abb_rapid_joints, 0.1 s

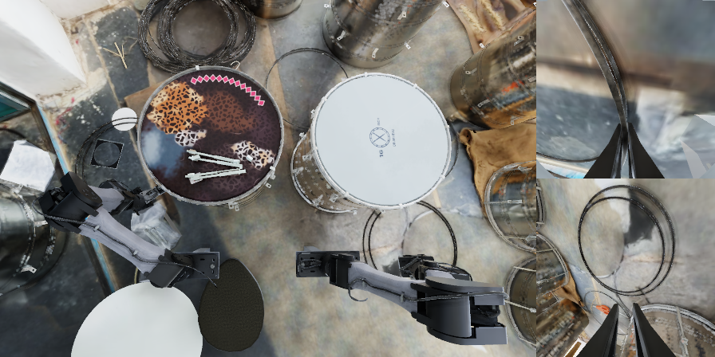R joints -94 108 36 5 -3 80, -8 -556 236, 4 -39 -92, -9 91 -39, 20. L joints 49 156 65 8 4 105, 227 484 40, 12 4 -99, -82 -55 -12, 8. Camera 148 4 1110, 17 -5 -99, 0 -100 5
T_ROB_R: MoveAbsJ [-94.3,107.7,36.0,5.0,-3.5,80.2], vmax, fine, tool0;
T_ROB_R: g_MoveTo 20.1;
T_ROB_L: MoveAbsJ [49.2,156.1,65.2,8.1,4.0,104.5], vmax, fine, tool0;
T_ROB_L: g_MoveTo 7.6;

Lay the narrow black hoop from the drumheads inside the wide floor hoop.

T_ROB_R: g_MoveTo 19.4;
T_ROB_L: MoveAbsJ [48.7,160.2,67.7,9.5,2.0,104.8], vmax, fine, tool0;
T_ROB_L: g_MoveTo 4.5;
